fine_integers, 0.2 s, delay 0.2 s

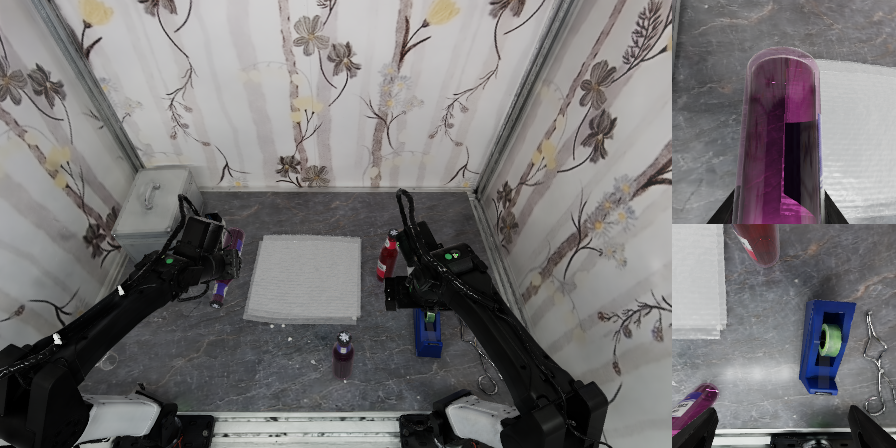R 226 -234 185, 24 -1 -97, 1 -100 1, 94. L 341 200 161, 59 -10 -80, 0 -99 13, 49. Camera -125 -56 883, 63 -1 -77, 0 -100 1
22615,-23392,18524,31098,129,3790,9440,34077,19968,16139,28682,643,9395,4916

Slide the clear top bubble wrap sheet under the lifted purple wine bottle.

22591,-23402,18538,31108,154,3820,9440,36812,13665,13776,28733,460,9331,3472
